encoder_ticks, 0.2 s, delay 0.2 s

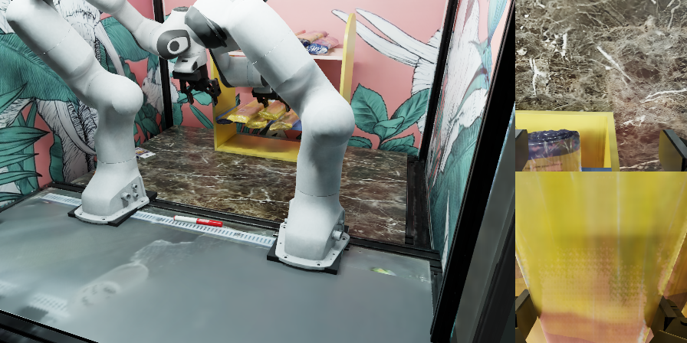R joints -69 -41 103 -134 50 161 136, 532 -36 195, 52 -6 -85, 3 100 -5, 73. L joints -22 -38 3 -168 12 145 106, 352 189 239, 28 0 -96, 1 100 0, 85. Camera -897 -459 598, 86 30 -41, 33 -94 0
1267,1587,3225,525,2621,3879,3599,73,1796,1614,2079,140,2188,3693,3257,85

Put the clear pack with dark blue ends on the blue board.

1232,1594,3249,542,2629,3896,3581,85,1796,1614,2079,140,2188,3693,3257,85
